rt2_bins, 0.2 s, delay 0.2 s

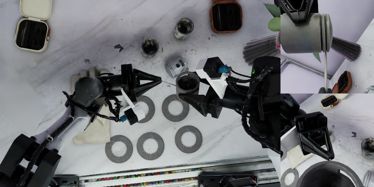R 322 -121 253, 26 82 -51, 83 -46 -31, 57. L 341 -46 195, 10 -99 8, -44 -12 -89, 2. Camera 274 12 865, 5 -2 -100, -1 -100 2

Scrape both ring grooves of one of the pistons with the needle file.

0 127 128 128 122 125 110 210 126 129 129 129 129 133 255
